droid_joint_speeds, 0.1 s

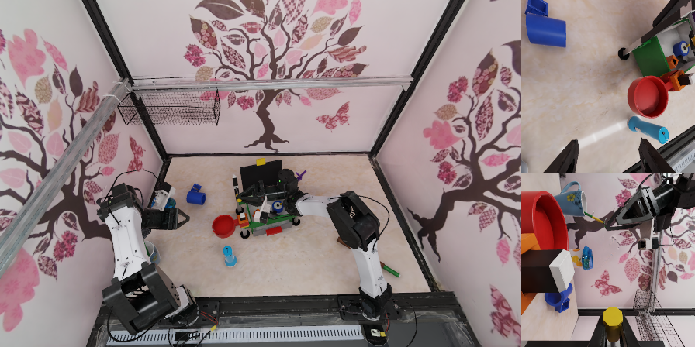R joints 37 124 76 46 -61 -92, 342 126 193, -12 99 -2, 0 2 100, 14. L joints 30 76 70 -77 38 37, 252 335 205, 40 -46 -79, -24 -89 40, 55. Camera -125 60 888, 64 -1 -77, -3 -100 -1

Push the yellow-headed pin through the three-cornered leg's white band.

[0.00, 0.01, 0.03, -0.01, 0.00, 0.00, 1.00, 0.00, 0.00, 0.00, 0.00, 0.00, 0.00, 0.42]
